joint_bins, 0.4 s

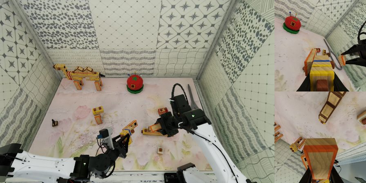R joints 18 61 66 -69 -24 87, 202 -170 214, 24 50 -83, -84 -33 -43, 31. L joints -88 69 33 24 -56 -46, 153 -11 220, 85 -51 -14, -35 -73 59, 31. Camera -107 -68 869, 63 0 -77, -1 -100 0

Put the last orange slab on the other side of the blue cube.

158 126 138 129 125 133 0 124 135 138 126 123 126 0
